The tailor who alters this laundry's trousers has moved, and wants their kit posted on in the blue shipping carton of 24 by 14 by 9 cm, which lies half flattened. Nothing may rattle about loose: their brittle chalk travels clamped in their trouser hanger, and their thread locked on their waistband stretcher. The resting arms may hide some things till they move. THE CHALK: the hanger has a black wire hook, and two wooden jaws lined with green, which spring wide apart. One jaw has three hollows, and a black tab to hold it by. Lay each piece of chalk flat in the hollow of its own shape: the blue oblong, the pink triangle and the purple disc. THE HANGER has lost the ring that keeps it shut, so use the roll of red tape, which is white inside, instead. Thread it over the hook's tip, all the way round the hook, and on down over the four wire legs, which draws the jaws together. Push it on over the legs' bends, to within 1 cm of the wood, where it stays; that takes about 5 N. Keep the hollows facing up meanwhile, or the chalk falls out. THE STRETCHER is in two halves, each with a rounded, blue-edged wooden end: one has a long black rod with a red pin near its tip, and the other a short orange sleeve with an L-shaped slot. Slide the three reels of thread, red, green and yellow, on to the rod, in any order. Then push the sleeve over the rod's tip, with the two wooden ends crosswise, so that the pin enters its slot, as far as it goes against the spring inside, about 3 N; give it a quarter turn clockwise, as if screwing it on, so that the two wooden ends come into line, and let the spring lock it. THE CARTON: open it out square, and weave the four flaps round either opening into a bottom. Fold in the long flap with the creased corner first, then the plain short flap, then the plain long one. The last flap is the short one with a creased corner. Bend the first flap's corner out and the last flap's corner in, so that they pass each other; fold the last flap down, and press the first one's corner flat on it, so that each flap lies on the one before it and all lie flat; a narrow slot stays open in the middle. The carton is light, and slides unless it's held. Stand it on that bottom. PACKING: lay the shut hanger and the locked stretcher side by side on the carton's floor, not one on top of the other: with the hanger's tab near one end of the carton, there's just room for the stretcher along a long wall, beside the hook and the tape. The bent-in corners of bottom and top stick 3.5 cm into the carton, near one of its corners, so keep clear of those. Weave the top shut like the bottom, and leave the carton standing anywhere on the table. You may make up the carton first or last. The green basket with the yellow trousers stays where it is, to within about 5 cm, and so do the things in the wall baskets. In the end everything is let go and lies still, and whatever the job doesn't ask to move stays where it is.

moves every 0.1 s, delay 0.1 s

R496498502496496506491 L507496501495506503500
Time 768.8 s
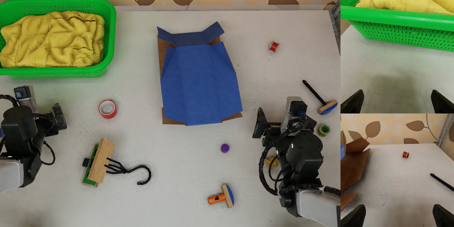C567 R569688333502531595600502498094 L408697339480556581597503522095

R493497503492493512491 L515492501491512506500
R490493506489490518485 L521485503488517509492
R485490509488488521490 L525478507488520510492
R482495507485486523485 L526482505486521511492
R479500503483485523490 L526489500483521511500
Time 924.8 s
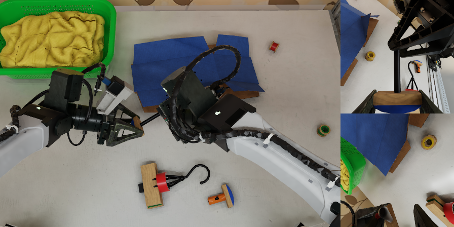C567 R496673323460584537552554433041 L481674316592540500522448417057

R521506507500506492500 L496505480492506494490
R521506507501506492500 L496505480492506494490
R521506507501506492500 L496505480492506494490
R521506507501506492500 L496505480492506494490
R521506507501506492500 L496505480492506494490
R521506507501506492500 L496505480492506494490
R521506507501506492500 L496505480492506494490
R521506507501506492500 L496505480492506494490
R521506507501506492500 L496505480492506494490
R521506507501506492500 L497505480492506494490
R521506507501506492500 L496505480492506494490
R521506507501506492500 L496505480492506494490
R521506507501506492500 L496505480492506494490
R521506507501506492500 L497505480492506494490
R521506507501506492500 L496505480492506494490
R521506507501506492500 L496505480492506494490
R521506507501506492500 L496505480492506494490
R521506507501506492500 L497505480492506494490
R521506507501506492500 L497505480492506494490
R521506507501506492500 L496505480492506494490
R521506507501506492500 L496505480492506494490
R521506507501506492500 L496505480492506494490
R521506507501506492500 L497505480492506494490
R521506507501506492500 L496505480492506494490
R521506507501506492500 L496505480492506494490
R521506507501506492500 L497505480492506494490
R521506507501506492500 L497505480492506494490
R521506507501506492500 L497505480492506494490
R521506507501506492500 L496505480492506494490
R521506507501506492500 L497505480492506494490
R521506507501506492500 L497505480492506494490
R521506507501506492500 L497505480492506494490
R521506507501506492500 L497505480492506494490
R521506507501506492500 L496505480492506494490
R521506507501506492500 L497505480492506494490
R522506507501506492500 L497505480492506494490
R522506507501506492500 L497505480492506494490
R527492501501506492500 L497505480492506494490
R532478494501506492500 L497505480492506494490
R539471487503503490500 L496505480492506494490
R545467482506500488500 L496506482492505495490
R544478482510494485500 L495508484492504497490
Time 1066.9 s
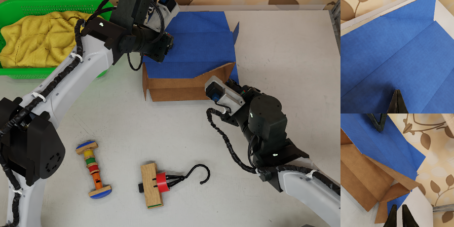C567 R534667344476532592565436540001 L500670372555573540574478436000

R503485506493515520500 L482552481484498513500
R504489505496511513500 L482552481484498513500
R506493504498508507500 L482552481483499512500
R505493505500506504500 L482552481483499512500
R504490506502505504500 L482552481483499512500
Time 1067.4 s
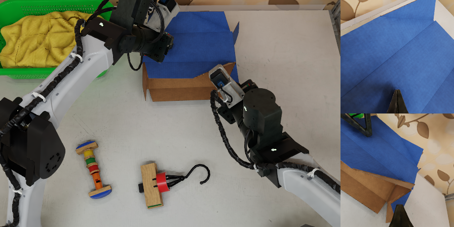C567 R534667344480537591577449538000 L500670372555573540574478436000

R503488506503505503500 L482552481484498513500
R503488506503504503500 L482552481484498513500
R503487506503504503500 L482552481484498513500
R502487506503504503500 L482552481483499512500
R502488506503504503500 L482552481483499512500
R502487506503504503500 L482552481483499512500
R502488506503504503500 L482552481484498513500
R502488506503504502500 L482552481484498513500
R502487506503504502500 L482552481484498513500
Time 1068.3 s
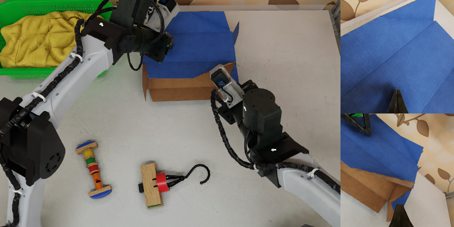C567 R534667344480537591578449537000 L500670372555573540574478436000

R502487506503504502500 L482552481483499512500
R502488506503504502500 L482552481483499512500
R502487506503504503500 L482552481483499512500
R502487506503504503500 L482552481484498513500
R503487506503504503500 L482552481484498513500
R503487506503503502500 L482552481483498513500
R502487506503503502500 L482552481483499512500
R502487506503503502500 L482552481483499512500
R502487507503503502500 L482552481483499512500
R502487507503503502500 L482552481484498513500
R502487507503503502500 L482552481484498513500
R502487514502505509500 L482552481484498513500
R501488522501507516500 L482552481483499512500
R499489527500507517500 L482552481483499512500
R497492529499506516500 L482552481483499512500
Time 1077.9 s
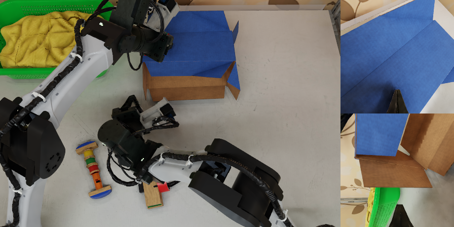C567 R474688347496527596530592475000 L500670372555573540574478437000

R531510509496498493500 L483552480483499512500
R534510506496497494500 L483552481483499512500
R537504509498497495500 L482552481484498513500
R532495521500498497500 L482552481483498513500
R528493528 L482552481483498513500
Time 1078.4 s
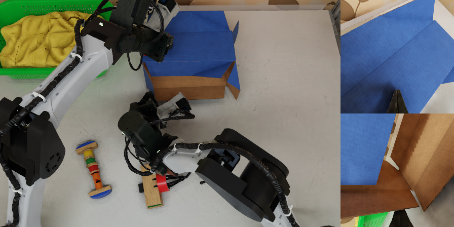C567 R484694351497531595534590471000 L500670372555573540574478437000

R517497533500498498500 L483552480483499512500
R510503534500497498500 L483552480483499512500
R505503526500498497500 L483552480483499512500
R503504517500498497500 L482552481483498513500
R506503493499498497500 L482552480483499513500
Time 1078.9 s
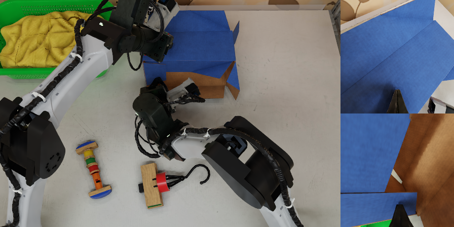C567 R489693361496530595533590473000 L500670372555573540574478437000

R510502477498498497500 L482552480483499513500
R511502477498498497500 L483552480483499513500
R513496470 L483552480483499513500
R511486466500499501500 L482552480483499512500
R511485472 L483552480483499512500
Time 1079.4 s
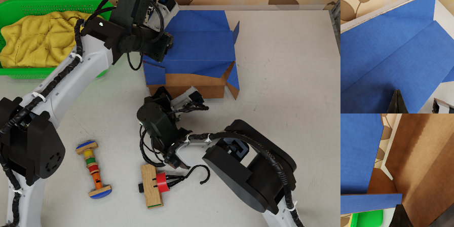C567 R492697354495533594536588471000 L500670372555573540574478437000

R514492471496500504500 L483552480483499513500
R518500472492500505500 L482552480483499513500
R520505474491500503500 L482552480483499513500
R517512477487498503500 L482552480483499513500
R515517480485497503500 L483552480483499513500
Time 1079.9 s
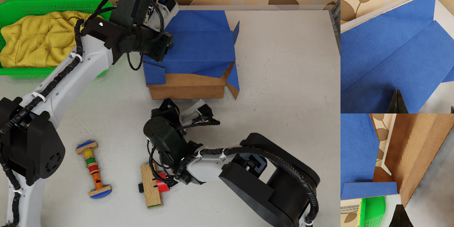C567 R496694344493536593530590468000 L500670372555573540574478437000

R516522480484496503500 L483552480483499512500
R514519484487497501500 L483552480483499512500
R513518490488497500500 L483552480483499512500
R513517495489498500500 L483552480483499513500
R514516497489498500500 L483552480483499513500
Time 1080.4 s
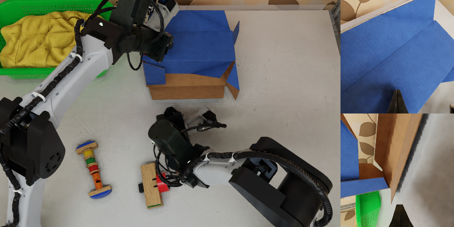C567 R498699340488546588525587458000 L500670372555573540574479437000

R513516497490498499500 L483552480483499513500
R512516496490497499500 L483552480483499512500
R511516496490497499500 L483552480483499512500
R512516496490498499500 L483552480483499513500
R511514495491498498500 L482552480483499513500
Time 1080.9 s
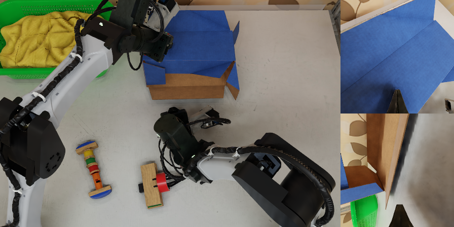C567 R499702341485552584522585452000 L500670372555573540574479437000

R509512494493498497500 L483552480483499512500
R508510494494498497500 L483552480483499512500
R508509494495499496500 L483552480483499513500
R509508494495499496500 L483552480483499513500
R509508495495499496500 L483552480483499513500
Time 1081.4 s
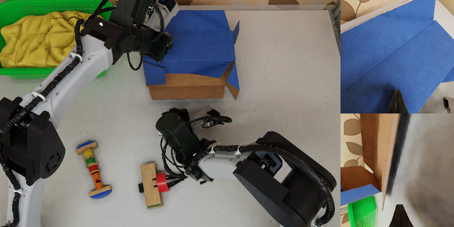C567 R500703341484554583522584450000 L500670372555573540574479437000

R509507495496499496500 L483552480483499512500
R509507495496499496500 L483552480483499512500
R509507495496499496500 L483552480483499513500
R509507495496499496500 L483552480483499513500
R509507495496499496500 L483552480483499512500
R509507495496499496500 L483552480483499512500
R508506496496499497500 L483552480483499513500
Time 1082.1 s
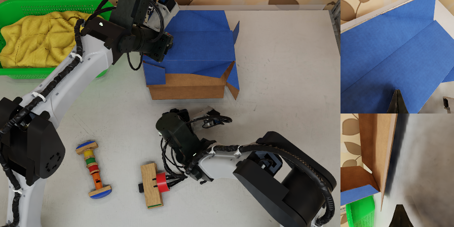C567 R500704341484555582523583448000 L500670372555573540574479437000

R507504496497499497500 L483552480483499513500
R504500497 L483552480483499512500
R502498498 L483552480483499512500
R501497499 L483552480483499513500
R501498499 L483552480483499513500
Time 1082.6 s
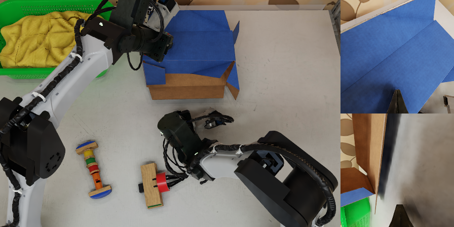C567 R502706340485558580524581446000 L500670372555573540574479437000

R501498499 L483552480483499513500
R501497499 L483552480483499512500
R501497499 L483552480483499512500
R501497499 L483552480483499513500
R501497499 L483552480483499513500
R501497499 L483552480483499513500
R501498499 L483552480483499512500
L483552480483499512500
L483552480483499512500
L483552480483499513500
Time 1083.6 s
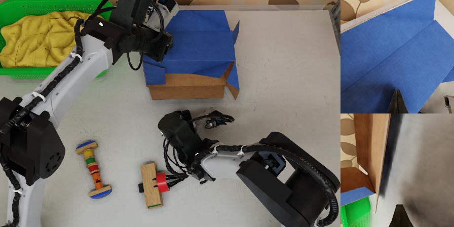C567 R502705340485558580525581446000 L500670372555573540574479437000

R500500507500501500500 L483552480483499513500
R500500513 L483552480483499512500
R500500519 L483552480483499512500
R497500524501501501500 L483552480483499513500
R495503524 L483552480483499513500
R495508522 L483552480483499512500
R495508522 L483552480483499512500
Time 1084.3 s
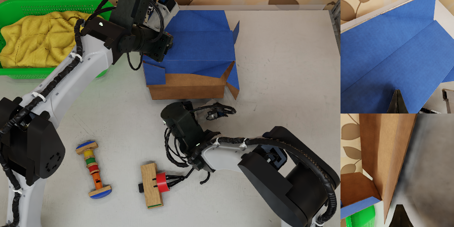C567 R503703346486557581523582447000 L500670372555573540574479437000

R495507523 L483552480483499513500
R495506517 L483552480483499513500
R496504512 L483552480483499512500
R496503508 L483552480483499512500
R496503508 L483552480483499513500
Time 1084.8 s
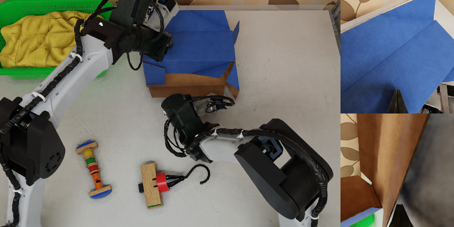C567 R503705351486558580524580446000 L500670372555573540574479437000

R496495509 L483552480483499513500
R496486510502500500500 L483552480483499512500
R496479512504499501500 L483552480483499512500
R496471514506498502500 L483552480483499513500
R496467521508498503500 L483552480483499512500
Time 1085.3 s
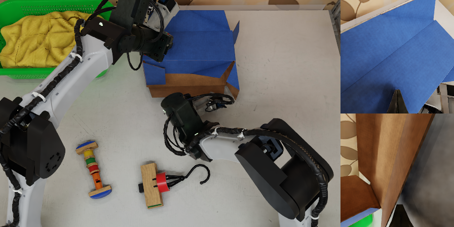C567 R503705351486560579527579445000 L500670372555573540574479437000

R495465527510498504500 L483552480483499512500
R494472532511497504500 L483552480483499513500
R494479535511497505500 L483552480483499513500
R494487536512496505500 L483552480483499512500
R493494538513496506500 L483552480483499512500
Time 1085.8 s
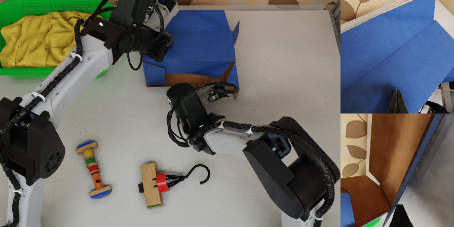C567 R503699357482556581528582450000 L500670372555573540574479437000

R493495530512497505500 L483552480483499513500
R492491524510499505500 L483552479483499512500
R494482505510500504500 L483552479483499512500
R496479489510500504500 L483552479483499512500
R498478480510500504500 L483552479483499512500
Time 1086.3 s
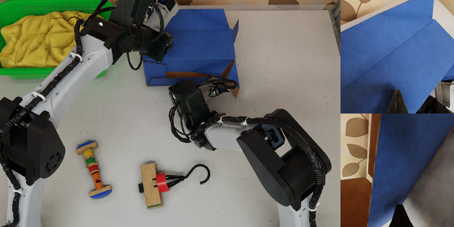C567 R504702360479553582530584454000 L499670373555573540574479437000

R506477473510499502500 L483552479483499512500
R509475472511499502500 L483552478483499512500
R512478477510499502500 L483552478483499512500
R519481483509499501500 L483552479483499512500
R525482488509498501500 L483552478483499512500
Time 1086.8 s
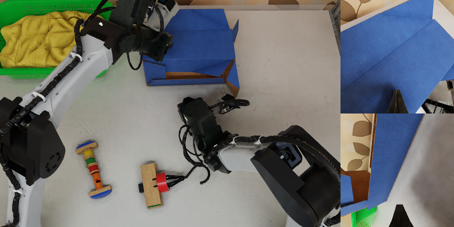C567 R510700347477550584532585458000 L499670373555573540574479437000

R527484490508497501500 L483552478483499512500
R530485493508496501500 L483552479483499512500
R530485494509495501500 L483552478483499512500
R526486494508494501500 L483552479483499512500
R527486497508493501500 L483552478483499512500
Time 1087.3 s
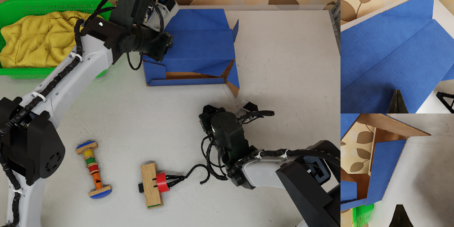C567 R525699340477548585535585461000 L499670373555573540574479437000

R528485501509493501500 L483552478483499512500
R527486503508493500500 L483552478483499512500
R527487504508492500500 L483552478483499512500
R525486505509490499500 L483552479483499512500
R524486505509490499500 L483552478483499512500
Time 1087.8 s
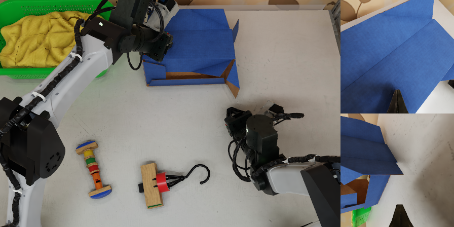C567 R541698339476546585538586464000 L499670373555573540574479437000

R511487504508491500500 L483552479483499512500
R503487510508490500500 L483552478483499512500
R500487514508491499500 L483552478483499512500
R502488518508492499500 L483552478483499512500
R502489521508493499500 L483552479483499512500
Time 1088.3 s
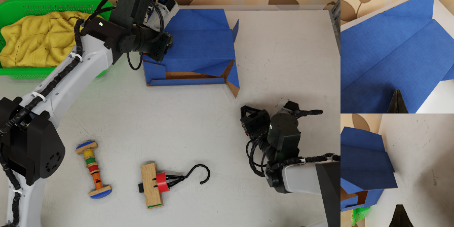C567 R549697340472544585541586469000 L499670373555573540574479437000

R500490520507494499500 L483552479483499512500
R499490518507494499500 L483552478483499512500
R500490517507495499500 L483552478483499512500
R501492517506495500500 L483552479483499512500
R501492516506496500500 L483552478483499512500
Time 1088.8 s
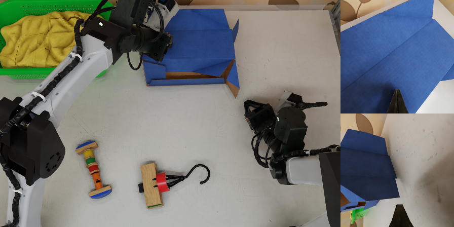C567 R551697344469542585544586474000 L499670373555573540574479437000

R499492515506496500500 L483552479483499512500
R497492512506497500500 L483552478483499512500
R497492511505497500500 L483552478483499512500
R497491511505498501500 L483552478483499512500
R498491511505498501500 L483552478483499512500
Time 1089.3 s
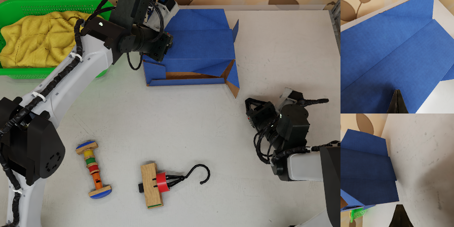C567 R552697345467542585545586475000 L499670373555573540574479437000

R498492510505499501500 L483552478483499512500
R498493510505499501500 L483552479483499512500
R498492510505499501500 L483552478483499512500
R498493510505499501500 L483552478483499512500
R498493510504499501500 L483552478483499512500
R498493510504499501500 L483552479483499512500
R498493510504499501500 L483552479483499512500
R498493510504499501500 L483552478483499512500
R498493510504499501500 L483552478483499512500
R498493508504499501500 L483552478483499512500
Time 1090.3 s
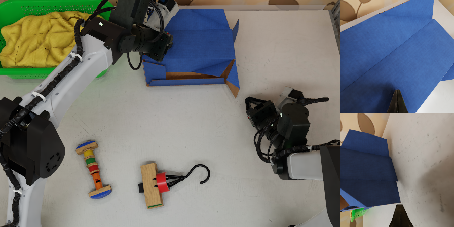C567 R552696347467541585545586477000 L499670373555573540574479437000

R498495505503499500500 L483552478483499512500
R499497502 L483552478483499512500
R499498502 L483552478483499512500
R499498502 L483552478483499512500
R499498502 L483552478483499512500
R499498502 L483552478483499512500
R499498501 L483552479483499512500
L483552478483499512500
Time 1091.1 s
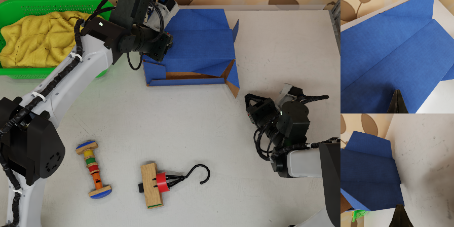C567 R552695348466539586545587479000 L499670373555573540574479437000

L483552479483499512500
L483552478483499512500
R496499510501499500500 L483552478483499512500
R492498520501497500500 L483552478483499512500
R485498519501497501500 L483552478483499512500
R478498511500497501500 L483552478483499512500
R470503497498498501500 L483552478483499512500
